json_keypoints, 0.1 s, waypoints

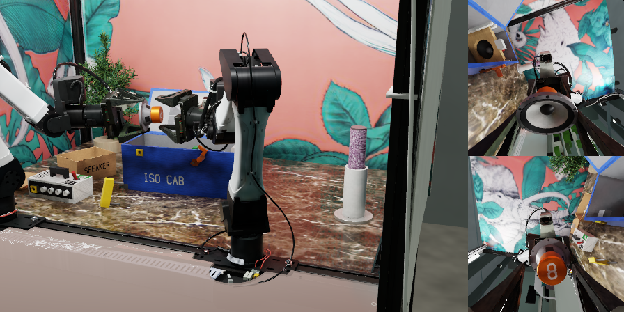R 231 -5 241, 15 99 3, 18 0 -98, 69. L 221 43 234, 24 -97 5, -29 -2 96, 80. Camera -973 -642 518, 90 34 -27, 35 -94 0
{"right": {"points": [212.1, -123.1, 237.8, 222.4, -4.6, 285.1, 238.9, -4.6, 197.5]}, "left": {"points": [192.5, 159.8, 228.8, 206.3, 42.1, 282.3, 235.1, 44.5, 186.5]}}

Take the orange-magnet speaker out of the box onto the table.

{"right": {"points": [212.0, -114.8, 236.3, 223.5, 3.9, 283.0, 240.1, 3.1, 194.9]}, "left": {"points": [191.9, 159.7, 229.1, 212.4, 42.7, 263.1, 228.8, 44.0, 206.2]}}
